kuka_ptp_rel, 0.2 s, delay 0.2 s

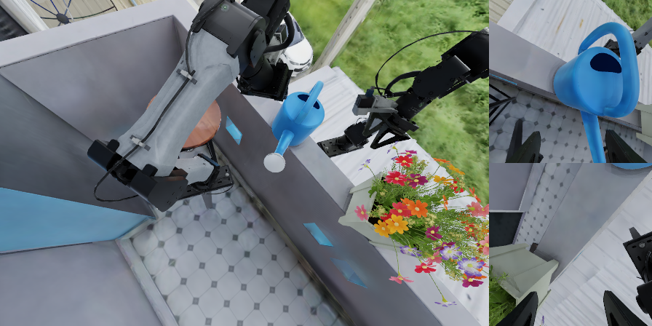R joints 103 50 74 -89 -12 51, -69 -172 269, -29 35 -89, 75 -49 -44, 65. L joints -51 62 83 -76 20 -17, 104 87 312, 7 -63 -78, -67 -60 43, 64. Camera -168 313 672, 28 -24 -93, -31 -94 15

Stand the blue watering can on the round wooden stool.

R: GRIP(64.1)
L: PTP_REL {A1 -6.65, A2 0.33, A3 1.52, A4 1.51, A5 -5.90, A6 -1.75}
L: GRIP(63.8)
